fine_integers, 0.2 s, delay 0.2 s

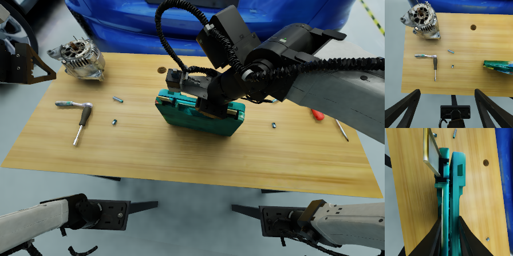R 291 -11 196, 28 41 -87, 96 -18 22, 28. L 281 354 309, 47 -1 -88, -1 -100 1, 94. Camera 56 -3 548, 42 3 -91, 3 -100 -1
29086,-1108,19610,-21989,-19165,-7451,2834,28067,35429,30910,30400,-137,7536,9400

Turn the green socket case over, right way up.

25062,-1402,19884,-22488,-21025,-12991,4334,28065,35426,30914,30398,-137,7538,9400
